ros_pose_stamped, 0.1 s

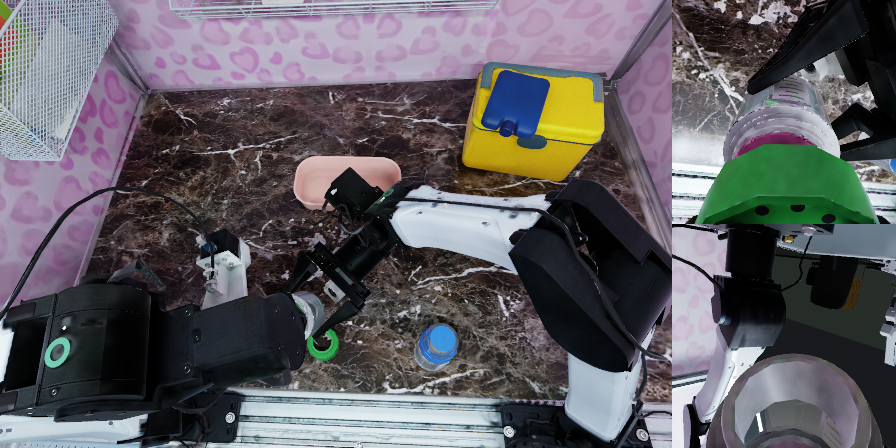R 138 89 150, -69 70 -17, -68 -72 -14, 66. L 97 109 232, 36 -21 -91, 20 -94 29, 68. Camera -4 -8 699, 46 9 -88, 4 -100 -8
right_pose: {position: {x: 0.1380, y: 0.0892, z: 0.1503}, orientation: {x: -0.727, y: 0.241, z: 0.574, w: 0.290}}
right_gripper: {position: 0.0658}
left_pose: {position: {x: 0.0973, y: 0.1094, z: 0.2319}, orientation: {x: 0.969, y: 0.126, z: 0.171, w: 0.129}}
left_gripper: {position: 0.0677}

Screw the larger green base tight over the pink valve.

right_pose: {position: {x: 0.1380, y: 0.0892, z: 0.1505}, orientation: {x: -0.727, y: 0.241, z: 0.574, w: 0.290}}
right_gripper: {position: 0.0243}
left_pose: {position: {x: 0.1006, y: 0.1170, z: 0.2325}, orientation: {x: 0.967, y: 0.123, z: 0.192, w: 0.113}}
left_gripper: {position: 0.0273}
